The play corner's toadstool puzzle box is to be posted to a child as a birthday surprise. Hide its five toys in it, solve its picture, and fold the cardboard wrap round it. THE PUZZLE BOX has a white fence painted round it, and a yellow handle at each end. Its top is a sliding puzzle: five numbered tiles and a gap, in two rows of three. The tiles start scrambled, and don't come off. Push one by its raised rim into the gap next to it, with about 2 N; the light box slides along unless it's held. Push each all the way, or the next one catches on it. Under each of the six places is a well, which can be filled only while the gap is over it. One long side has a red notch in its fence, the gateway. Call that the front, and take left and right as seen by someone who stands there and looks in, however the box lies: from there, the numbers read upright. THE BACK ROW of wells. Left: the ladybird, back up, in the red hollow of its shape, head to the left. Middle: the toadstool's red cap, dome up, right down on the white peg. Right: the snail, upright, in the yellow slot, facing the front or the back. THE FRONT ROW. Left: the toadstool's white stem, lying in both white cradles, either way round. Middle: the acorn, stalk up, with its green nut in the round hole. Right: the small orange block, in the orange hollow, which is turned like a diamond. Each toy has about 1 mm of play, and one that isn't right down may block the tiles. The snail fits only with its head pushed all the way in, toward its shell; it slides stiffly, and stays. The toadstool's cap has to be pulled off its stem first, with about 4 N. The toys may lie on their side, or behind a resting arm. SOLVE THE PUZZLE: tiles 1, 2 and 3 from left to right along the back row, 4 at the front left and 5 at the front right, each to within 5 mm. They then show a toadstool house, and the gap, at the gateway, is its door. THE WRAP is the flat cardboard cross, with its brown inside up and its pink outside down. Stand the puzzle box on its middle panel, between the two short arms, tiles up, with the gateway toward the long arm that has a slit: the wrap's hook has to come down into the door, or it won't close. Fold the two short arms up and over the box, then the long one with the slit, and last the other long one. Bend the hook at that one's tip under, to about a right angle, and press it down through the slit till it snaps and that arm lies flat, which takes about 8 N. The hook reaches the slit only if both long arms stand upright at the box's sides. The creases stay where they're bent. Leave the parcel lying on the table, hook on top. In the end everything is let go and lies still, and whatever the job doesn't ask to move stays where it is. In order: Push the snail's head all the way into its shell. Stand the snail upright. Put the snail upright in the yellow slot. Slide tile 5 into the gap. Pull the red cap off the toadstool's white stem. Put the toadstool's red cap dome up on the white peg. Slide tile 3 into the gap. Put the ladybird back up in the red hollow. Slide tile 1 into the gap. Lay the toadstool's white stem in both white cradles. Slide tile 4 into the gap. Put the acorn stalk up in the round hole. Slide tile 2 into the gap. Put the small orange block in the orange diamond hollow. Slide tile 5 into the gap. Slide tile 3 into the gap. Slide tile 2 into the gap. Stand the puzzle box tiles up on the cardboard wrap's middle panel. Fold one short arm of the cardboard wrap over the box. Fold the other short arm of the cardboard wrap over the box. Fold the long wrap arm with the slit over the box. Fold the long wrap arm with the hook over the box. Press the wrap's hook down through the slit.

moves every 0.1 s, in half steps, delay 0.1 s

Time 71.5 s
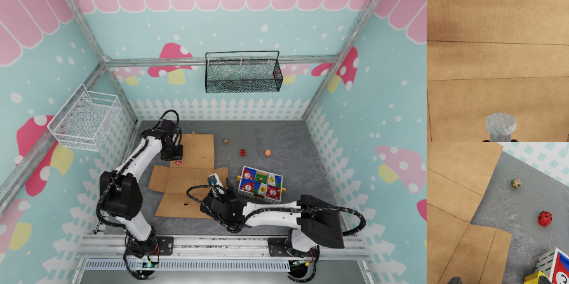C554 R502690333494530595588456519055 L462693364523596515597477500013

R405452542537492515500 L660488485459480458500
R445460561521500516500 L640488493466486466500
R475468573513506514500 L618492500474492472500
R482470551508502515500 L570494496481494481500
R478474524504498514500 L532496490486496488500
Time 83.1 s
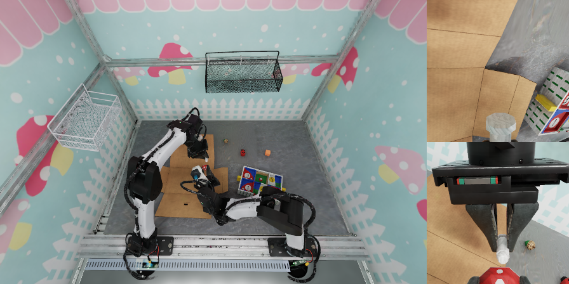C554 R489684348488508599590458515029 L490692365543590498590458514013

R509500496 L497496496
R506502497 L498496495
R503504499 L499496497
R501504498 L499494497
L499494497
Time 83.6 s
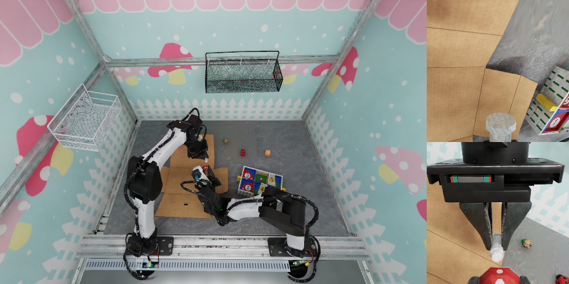C554 R490684348488508599589457514029 L490692365543590498590458514013

L499494497
R541536495478502495500 L499494497
R583568490456502490500 L499494497
R630578486434508492500 L499494497
R655578485422514497500 L499494497
R664580481411524505500 L499494497
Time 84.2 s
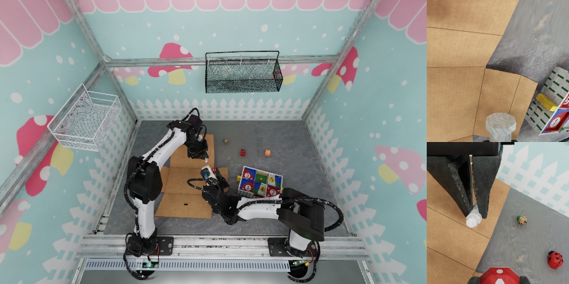C554 R505687347492529595590461520029 L490692365542590497590458514013

R665586470405528508500 L499494497
R658586462399536514500 L501492498
R649574459398544521500 L500492500
R630552465404550531500 L500494500
R616538469410554536500 L500494500
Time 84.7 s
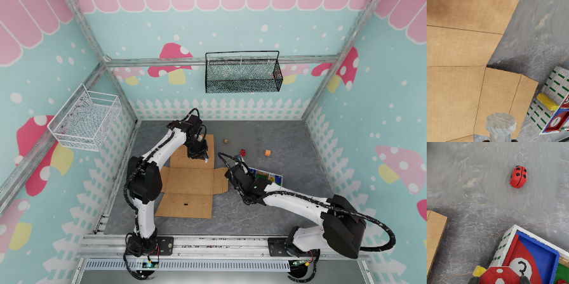C554 R538696347508573568598482508029 L489692364542591497590458514013

R605542477420556539500 L500494500
R594548485427556538500 L500494500
R574566489442546528500 L500494500
R555582495454536518500 L500494500
R525564491468518513500
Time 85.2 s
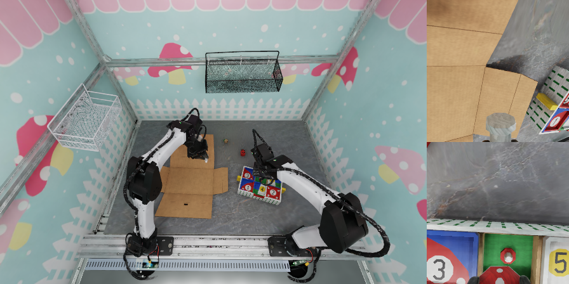C554 R560702348511594534596499471029 L489692364543590498590458514013

R505540491479506509500
R493522492487500507500
R495518493489500503500
R498518492490500502500
R497518494490500502500
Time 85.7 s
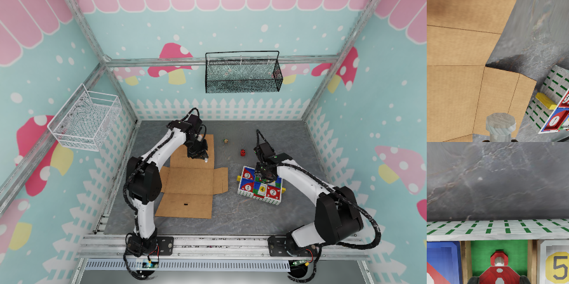C554 R560705348509595529595500468029 L489692364543590498590458514013

R498518492488498501500
R498518495490498502500
R499518493490498502500
R497518494488498501500
R498518495488498501500
R499518493488498501500
R499518493490498502500
R498518495490498502500
R498518495490498502500
R499518493490498502500
R499518493490498502500
R499518493490498502500
R499518493488498501500
R499518493488498501500
R501516494491498500500
R500512496491498500500
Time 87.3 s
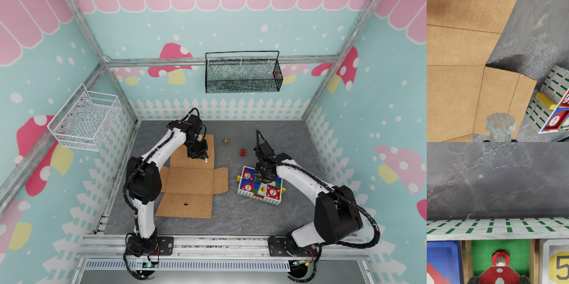C554 R560706347509596528595501468029 L489692364543590498590458514013

R500512496491498500500
R500512496491498500500
R500512496492498498500
R500522500494498499500
R498532504496498500500
R499538502
R499542497494498499500
R500538496494498499500
R501532498494498499500
